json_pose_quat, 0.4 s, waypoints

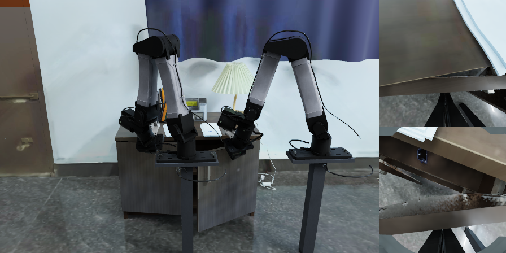R 160 41 115, 47 15 -87, 35 -93 3, 0. L 211 350 124, 62 -19 -77, -20 -98 7, 0. Camera -1026 257 691, 94 -4 -35, -4 -100 -1
{"right": {"position": [0.160, 0.041, 0.115], "rotation": [0.032, -0.950, -0.178, -0.254], "gripper": 0.000}, "left": {"position": [0.211, 0.350, 0.124], "rotation": [0.069, 0.936, -0.084, 0.335], "gripper": 0.000}}

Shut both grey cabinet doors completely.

{"right": {"position": [0.215, 0.067, 0.127], "rotation": [0.059, -0.915, -0.164, -0.363]}, "left": {"position": [0.237, 0.355, 0.126], "rotation": [0.040, 0.925, -0.078, 0.370]}}
